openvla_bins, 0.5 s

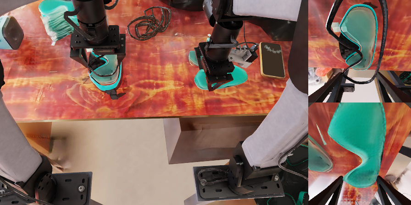R 155 -75 631, -4 52 85, 19 84 -51, 77. L -133 -106 562, -5 50 87, 100 -5 8, 79. Camera 558, 3 -49 -87

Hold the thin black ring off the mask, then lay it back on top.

128 137 136 128 127 126 199 128 128 128 128 128 128 206
